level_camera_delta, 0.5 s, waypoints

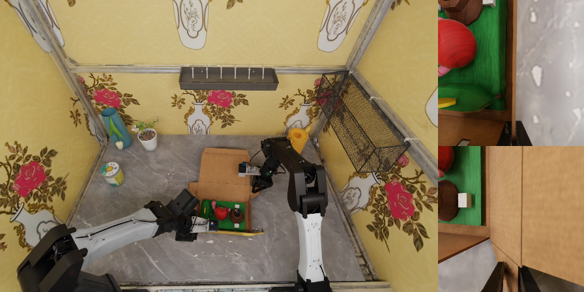R 167 805 461, -39 87 -29, 6 34 94, 14. L -69 782 278, 39 91 15, -7 19 -98, 2. Camera 845, 1 75 66, 100 -1 0

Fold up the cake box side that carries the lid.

R497476481502499500486 L500500499500500500498
